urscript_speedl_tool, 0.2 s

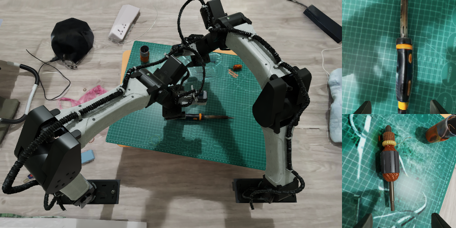R 62 613 433, -55 83 12, -26 -30 92, 61. L 48 622 230, 48 88 2, 1 2 -100, 61. Camera 729, 1 95 32, 100 -1 0

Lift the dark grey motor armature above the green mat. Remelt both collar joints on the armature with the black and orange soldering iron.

speedl(in_tool([0.005, 0.015, 0.027, 0.05, 0.00, -0.09]), a=5) # right
rq_move(93) # right
speedl(in_tool([-0.001, 0.000, 0.002, 0.00, 0.00, 0.00]), a=5) # left
rq_move(93) # left
